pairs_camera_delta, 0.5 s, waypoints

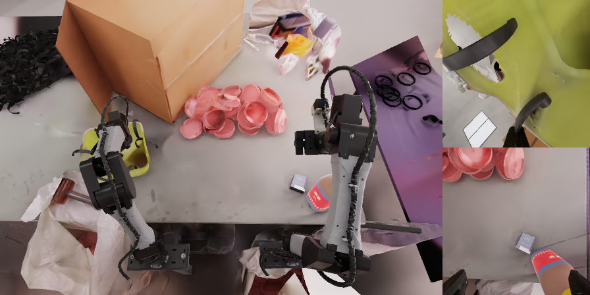R 268 -14 748, 0 1 100, 100 -5 0, 93. L -465 60 951, -74 50 46, 67 63 39, 3. Camera 974, -2 -48 -88

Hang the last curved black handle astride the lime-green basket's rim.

R: position x=+0 y=+0 z=+0 | L: position x=-2 y=+12 z=+8 rotation rx=-2.8 ry=-0.6 rz=+0.2 grip=-3
